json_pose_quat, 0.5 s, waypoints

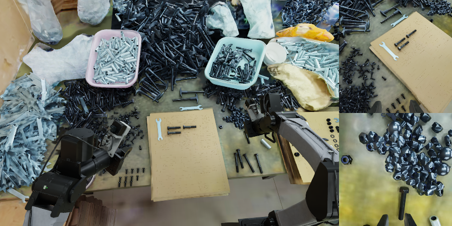R 373 -314 80, 31 4 -95, 17 -99 1, 20. L 268 175 268, 55 -49 -68, -66 -75 0, 34. Camera 46 48 870, 48 -3 -88, -8 -100 -1
{"right": {"position": [0.373, -0.314, 0.080], "rotation": [0.008, -0.983, -0.084, -0.161], "gripper": 0.020}, "left": {"position": [0.268, 0.175, 0.268], "rotation": [0.144, 0.856, -0.324, 0.375], "gripper": 0.034}}

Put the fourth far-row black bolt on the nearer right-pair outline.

{"right": {"position": [0.378, -0.325, 0.059], "rotation": [0.000, -0.986, -0.035, -0.164]}, "left": {"position": [0.268, 0.176, 0.268], "rotation": [0.143, 0.856, -0.325, 0.375]}}
